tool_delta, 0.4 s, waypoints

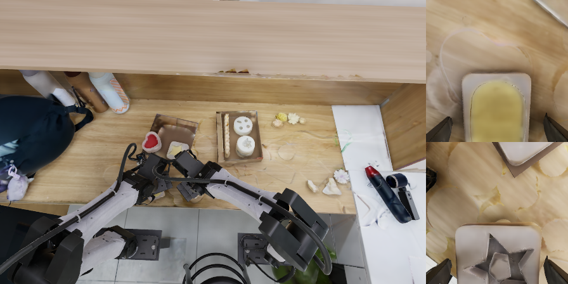R -53 800 199, -18 96 21, 76 0 66, 91. L -215 836 197, -10 96 26, 93 0 36, 91. Camera 852, 1 91 41, 100 -1 0

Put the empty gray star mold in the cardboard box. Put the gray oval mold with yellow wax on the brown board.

R500500500499499500476 L499499501500500500460
